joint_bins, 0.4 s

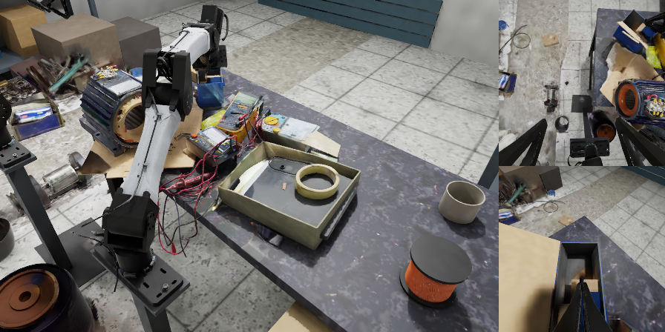R joints 29 154 149 -40 -12 -13, 576 59 110, 51 53 -68, 73 -68 1, 4. L joints 12 78 97 -83 7 11, 279 341 293, 45 -2 -89, -1 -100 2, 95. Camera -205 -760 635, 59 50 -64, 64 -76 0

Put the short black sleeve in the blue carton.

128 136 128 131 129 129 0 128 128 128 128 128 128 255
